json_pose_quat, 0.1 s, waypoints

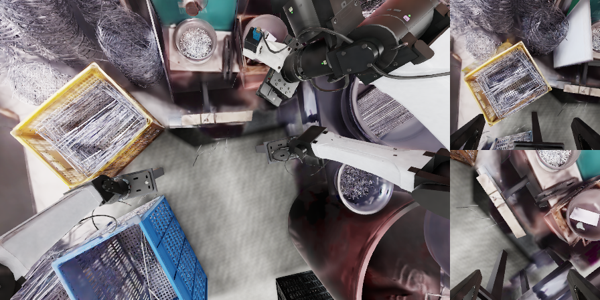R 212 -195 162, 28 15 -95, 76 -64 12, 95. L 273 350 307, 47 0 -88, -3 -100 -2, 95. Camera 55 1 554, -2 -10 -99, -22 -97 10
{"right": {"position": [0.212, -0.195, 0.162], "rotation": [0.007, -0.891, -0.426, -0.159], "gripper": 0.095}, "left": {"position": [0.273, 0.350, 0.307], "rotation": [0.006, -0.971, 0.014, -0.240], "gripper": 0.095}}

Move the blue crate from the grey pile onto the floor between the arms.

{"right": {"position": [0.180, -0.143, 0.132], "rotation": [0.013, -0.797, -0.583, -0.157]}}
